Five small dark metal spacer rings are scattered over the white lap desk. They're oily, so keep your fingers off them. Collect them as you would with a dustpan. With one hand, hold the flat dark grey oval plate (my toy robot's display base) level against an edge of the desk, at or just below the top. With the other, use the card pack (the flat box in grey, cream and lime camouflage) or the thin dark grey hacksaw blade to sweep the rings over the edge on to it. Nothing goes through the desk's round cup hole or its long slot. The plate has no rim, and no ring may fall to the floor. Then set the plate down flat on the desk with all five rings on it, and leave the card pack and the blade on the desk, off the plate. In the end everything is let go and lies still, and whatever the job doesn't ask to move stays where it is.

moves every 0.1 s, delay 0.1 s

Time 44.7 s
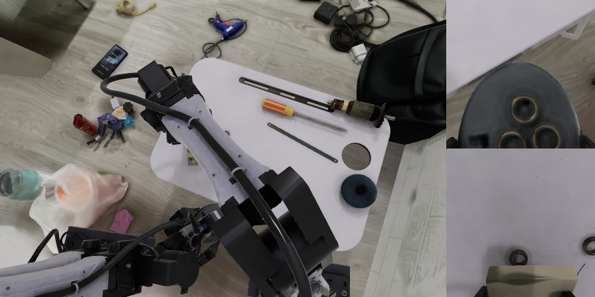C575 R469652301496599514599502512046 L477668245553576538558500419085

R487511540501491498490
R487512540501490498490
R486513540501490498490
R486514539501490498490
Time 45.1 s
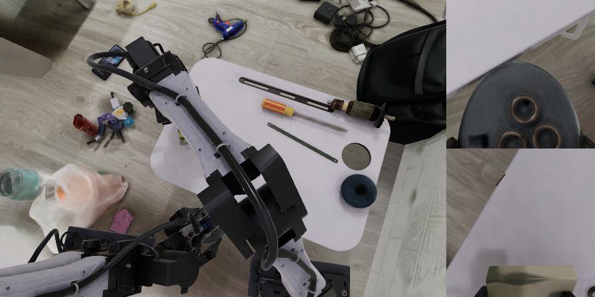C575 R462651314494598519598502521046 L477668245553576538558500419085

R487515538501490498490
R489516536501491498490
R494517528500493498490
R502523510499495498490
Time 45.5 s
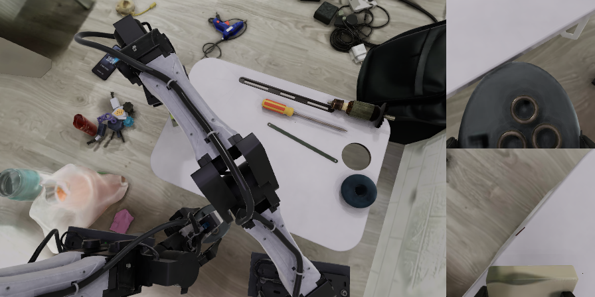C575 R456650326492597523595501530046 L478668245553576538558500419085

R507526496498496498490
R511525489496497497490
R511510488498498499490
R507498492
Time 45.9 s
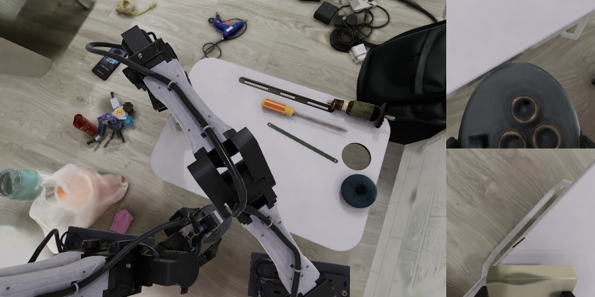C575 R457659325494598520594499534046 L478668245553576538558500419085

R507496492
R507499492
R508504492
R508506492
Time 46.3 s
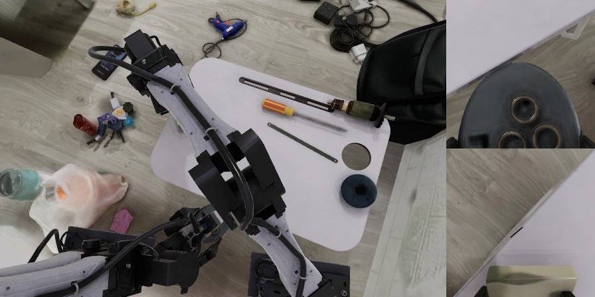C575 R458658323492597522594500534046 L478668245553576538558500419085

R507504492
R506502495
R504500497
R503499499
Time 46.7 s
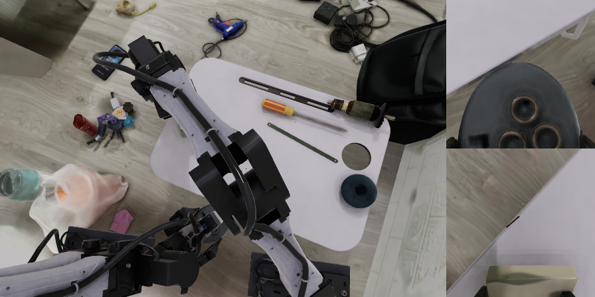C575 R459659321493597521594500534046 L478668245553576538558500419085

R503500499
R503500499
R503500499
R503500499
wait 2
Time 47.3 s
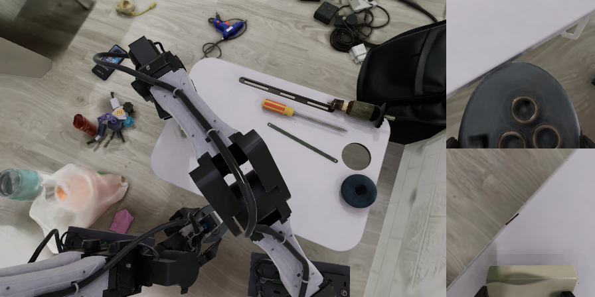C575 R460659320493598521594500534046 L478668245553576538558500419085

hold
hold
R500504493498497500490
R500508487497494499490 L500500501
R502507479498491499490
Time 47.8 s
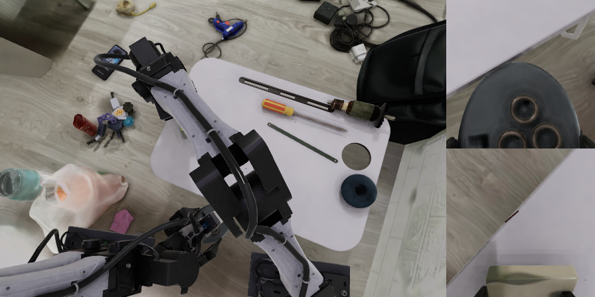C575 R460660319493598521594499535046 L478668245553576538558500419085

R504506474498489499490
R508507466497489499490
R508506463498489500490
R510506460497491499490
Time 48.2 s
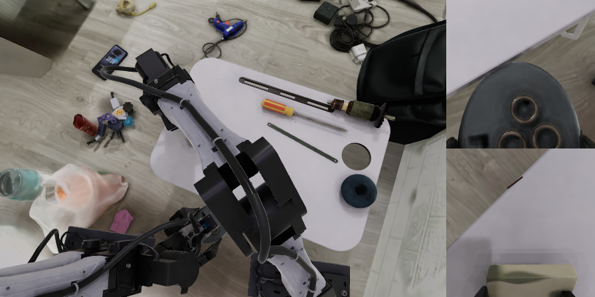C575 R463660314492598520591499542046 L478668245553576538558500419085

R511506461496493498490
R512507464494497498490
R514507465494500498490
R515507467493505498490
